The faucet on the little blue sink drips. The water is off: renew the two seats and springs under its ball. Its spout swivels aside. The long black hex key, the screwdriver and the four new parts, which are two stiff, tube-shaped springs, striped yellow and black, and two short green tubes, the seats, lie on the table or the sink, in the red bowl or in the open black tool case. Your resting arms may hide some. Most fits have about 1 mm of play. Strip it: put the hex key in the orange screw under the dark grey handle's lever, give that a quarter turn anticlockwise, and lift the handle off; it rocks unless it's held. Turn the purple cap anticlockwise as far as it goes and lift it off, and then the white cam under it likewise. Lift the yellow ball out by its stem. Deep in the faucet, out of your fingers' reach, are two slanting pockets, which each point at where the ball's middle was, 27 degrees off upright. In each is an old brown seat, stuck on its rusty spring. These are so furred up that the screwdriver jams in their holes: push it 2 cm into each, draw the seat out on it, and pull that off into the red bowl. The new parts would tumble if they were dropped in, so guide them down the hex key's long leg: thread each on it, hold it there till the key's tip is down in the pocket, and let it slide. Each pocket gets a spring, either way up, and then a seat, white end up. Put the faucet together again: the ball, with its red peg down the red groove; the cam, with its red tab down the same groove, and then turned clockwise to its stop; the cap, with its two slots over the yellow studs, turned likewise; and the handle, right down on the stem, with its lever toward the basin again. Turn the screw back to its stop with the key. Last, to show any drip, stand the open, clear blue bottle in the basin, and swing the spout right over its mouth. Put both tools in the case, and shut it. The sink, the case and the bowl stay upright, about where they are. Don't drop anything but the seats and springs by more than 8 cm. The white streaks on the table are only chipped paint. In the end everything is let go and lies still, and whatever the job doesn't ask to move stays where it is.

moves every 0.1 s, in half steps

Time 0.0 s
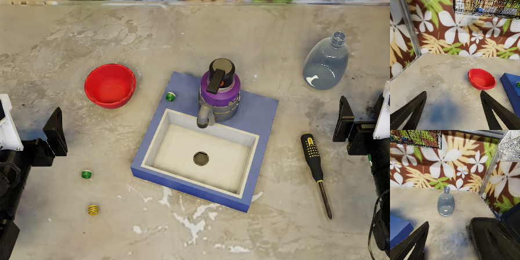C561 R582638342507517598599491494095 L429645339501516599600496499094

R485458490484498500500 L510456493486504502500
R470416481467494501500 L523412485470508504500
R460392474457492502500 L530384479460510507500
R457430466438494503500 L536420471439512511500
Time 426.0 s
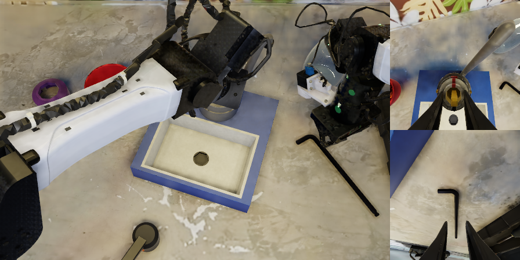C561 R569662332507599490587499549031 L515643354519578559595501467035

L496508493483500505490
L496510493483500505490
L496510493487500504490
L496508493488500503490
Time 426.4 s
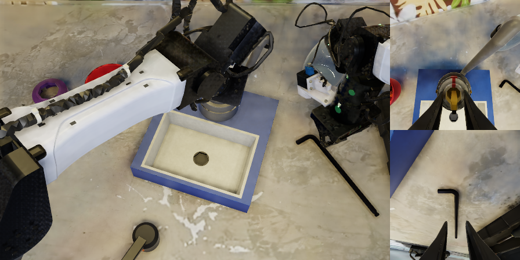C561 R569662332507599490587499549031 L515644354518581555594501467035

L496508493492500502490
L496508493492500502490
L496508493492500502490
L496508493492500502490
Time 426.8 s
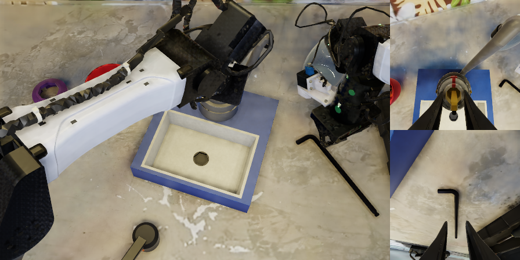C561 R569662332507599490587499549031 L515644354519582554594501467035

L496508493494498502490
L496508493
L496508493
L496508493
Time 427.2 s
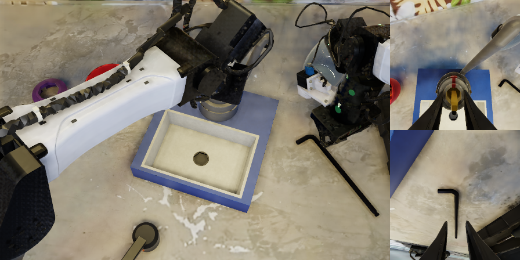C561 R569662332507599490587499549031 L515644354519582554594500467035

L496508493
L496506495
L496506495
L496506495
L496506495
L496506495
L496506495
L496506495
L496506495
L496506495
L496506495
L496506495
L498506501499508502490
L499506504499516502490
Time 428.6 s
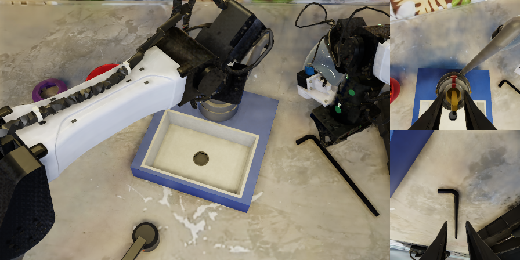C561 R569662332507599490587499549031 L515644354519582554594500467035

L499506504499522502490
L499504504499526502490
L499504504501528502490
L502504506501530502490
